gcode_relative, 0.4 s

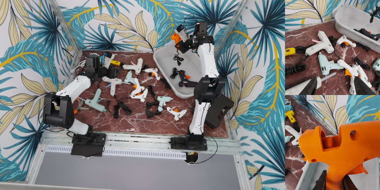R 549 -216 276, 59 48 -65, 69 -71 10, 24. L 400 160 202, 62 -61 -50, -57 -78 24, 57. Camera -188 -31 951, 48 2 -88, 5 -100 0

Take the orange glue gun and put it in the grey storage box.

T1 G91 G1 X1.5 Y-7.3 Z-96.7 A-9.6 B11.4 C-2.9 S0.0
T2 G91 G1 X-23.3 Y27.2 Z-34.3 A15.1 B23.2 C16.6 S58.0
